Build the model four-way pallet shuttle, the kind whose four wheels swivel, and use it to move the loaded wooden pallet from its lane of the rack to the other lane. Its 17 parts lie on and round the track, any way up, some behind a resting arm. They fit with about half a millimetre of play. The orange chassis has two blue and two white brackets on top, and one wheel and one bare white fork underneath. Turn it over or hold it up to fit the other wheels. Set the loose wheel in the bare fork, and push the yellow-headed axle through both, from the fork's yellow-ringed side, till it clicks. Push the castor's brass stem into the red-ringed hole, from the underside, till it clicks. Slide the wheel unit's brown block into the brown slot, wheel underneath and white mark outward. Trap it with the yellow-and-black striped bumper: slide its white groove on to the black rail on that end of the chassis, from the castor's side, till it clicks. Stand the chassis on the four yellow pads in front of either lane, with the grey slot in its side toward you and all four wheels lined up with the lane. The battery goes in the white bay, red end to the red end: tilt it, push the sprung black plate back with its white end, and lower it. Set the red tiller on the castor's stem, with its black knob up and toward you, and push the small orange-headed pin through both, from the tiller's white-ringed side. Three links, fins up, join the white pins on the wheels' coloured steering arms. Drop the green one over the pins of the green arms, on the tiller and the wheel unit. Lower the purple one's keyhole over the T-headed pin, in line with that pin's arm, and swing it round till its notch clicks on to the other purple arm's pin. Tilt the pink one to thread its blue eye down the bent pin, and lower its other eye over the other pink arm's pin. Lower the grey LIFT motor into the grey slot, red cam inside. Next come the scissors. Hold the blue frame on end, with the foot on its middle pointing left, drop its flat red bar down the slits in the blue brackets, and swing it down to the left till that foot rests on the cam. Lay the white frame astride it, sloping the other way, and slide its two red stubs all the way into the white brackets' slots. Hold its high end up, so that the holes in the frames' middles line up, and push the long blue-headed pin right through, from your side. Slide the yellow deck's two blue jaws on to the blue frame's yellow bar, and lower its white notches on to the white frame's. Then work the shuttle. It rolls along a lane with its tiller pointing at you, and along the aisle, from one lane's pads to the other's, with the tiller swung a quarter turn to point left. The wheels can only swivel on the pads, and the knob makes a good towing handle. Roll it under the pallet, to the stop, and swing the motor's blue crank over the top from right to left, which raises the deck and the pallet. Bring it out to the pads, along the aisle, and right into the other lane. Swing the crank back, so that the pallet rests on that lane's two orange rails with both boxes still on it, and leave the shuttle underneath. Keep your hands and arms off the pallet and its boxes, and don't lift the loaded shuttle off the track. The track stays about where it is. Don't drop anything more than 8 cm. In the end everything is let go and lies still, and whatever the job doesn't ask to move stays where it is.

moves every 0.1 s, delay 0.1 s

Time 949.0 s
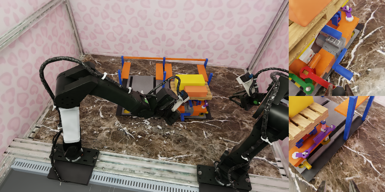C547 R604653390450559564579500561030 L542663375565565540551502414016

L497500503
L495500506
L494500508
L493500509
L493500510
L493501512
L492501513
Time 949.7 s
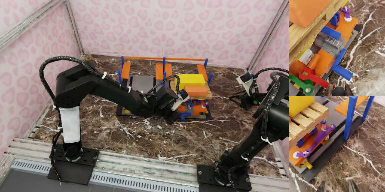C547 R604653390450559564579500561030 L542663375566565538550499414016

L493502514
L493502514
L493502515502498502500
L493502518503498502500
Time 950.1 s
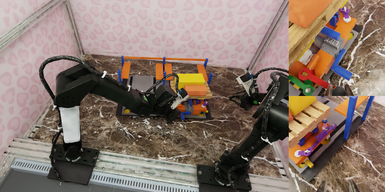C547 R604653390450559564579500561030 L542663376567564536549498413016

L493502521503497502500
L493502522503496502500
L494502521503497503500
L495502517503498503500
